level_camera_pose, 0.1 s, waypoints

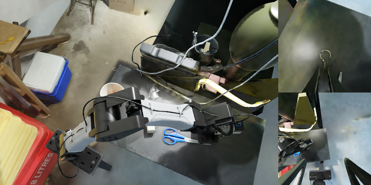R 388 505 70, 25 88 41, 86 -1 -51, 92. L 271 797 169, 50 87 -3, -5 -1 -100, 20. Camera 814, -1 92 39, 100 1 0
R597626268525588541586499449092 L568699292550587497495499400020

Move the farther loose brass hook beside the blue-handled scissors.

L566692289550587498496500400026
